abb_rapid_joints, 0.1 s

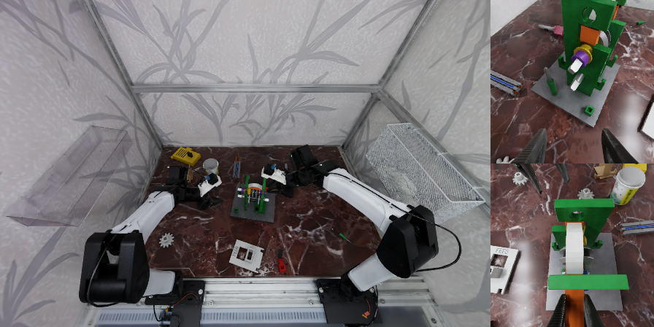R joints 26 96 78 -42 -36 -45, 323 -43 191, 12 70 -70, 98 -17 -1, 17. L joints -1 84 51 -28 51 54, 316 167 152, 28 -78 -56, -94 -35 1, 54. Camera -51 61 800, 64 -1 -77, -1 -100 0
T_ROB_R: MoveAbsJ [25.6,96.0,77.7,-42.4,-36.0,-45.3], vmax, fine, tool0;
T_ROB_R: g_MoveTo 17.5;
T_ROB_L: MoveAbsJ [-0.8,84.2,51.5,-28.3,50.8,53.5], vmax, fine, tool0;
T_ROB_L: g_MoveTo 53.7;

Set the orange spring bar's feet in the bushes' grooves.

T_ROB_R: MoveAbsJ [25.0,97.1,78.9,-43.1,-36.3,-46.0], vmax, fine, tool0;
T_ROB_R: g_MoveTo 1.8;
T_ROB_L: g_MoveTo 54.6;
